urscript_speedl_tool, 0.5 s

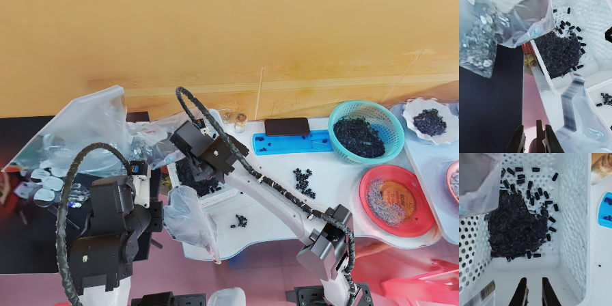R -60 664 307, -11 91 40, 95 -2 32, 16. L -193 612 181, 1 82 57, 100 0 -3, 21. Camera 844, -1 89 46, 100 1 0

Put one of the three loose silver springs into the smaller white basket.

speedl(in_tool([0.001, 0.000, -0.002, 0.00, 0.00, 0.00]), a=5) # right
rq_move(212) # right
speedl(in_tool([0.000, 0.000, 0.000, 0.00, 0.00, 0.00]), a=5) # left
rq_move(194) # left
